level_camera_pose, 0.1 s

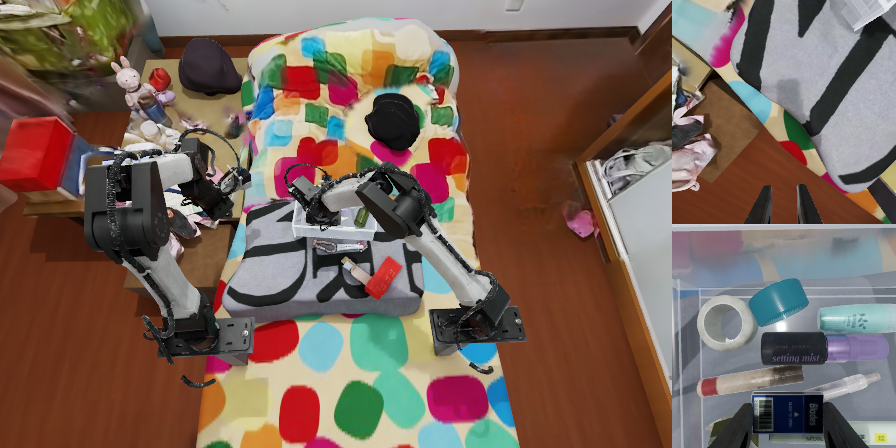R -36 957 554, 2 92 40, 100 1 -7, 46. L -300 822 488, 15 98 12, 67 -1 -74, 16. Camera 996, 0 88 48, 100 0 0
R491739389502592540600501493046 L425705372515598512567499426016

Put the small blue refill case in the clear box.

R492740389504592540600499492035
